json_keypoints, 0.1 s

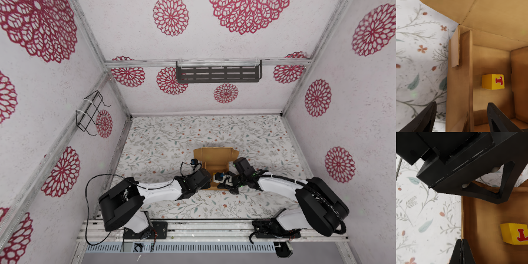R 187 -55 52, 2 72 -69, 100 -4 -1, 2. L 230 32 55, 56 -30 -77, -3 -94 34, 63. Camera -126 41 891, 63 1 -78, -1 -100 -2
{"right": {"points": [185.1, -142.3, 135.0, 176.1, -54.9, 52.5, 198.4, -55.7, 52.2]}, "left": {"points": [163.0, 68.8, 146.9, 229.0, -6.6, 68.8, 231.9, 71.5, 40.2]}}

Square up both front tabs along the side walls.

{"right": {"points": [185.0, -142.2, 135.1, 177.3, -54.9, 52.5, 197.3, -55.7, 52.2]}, "left": {"points": [166.9, 72.2, 128.6, 229.5, -5.0, 49.2, 233.8, 74.1, 20.4]}}
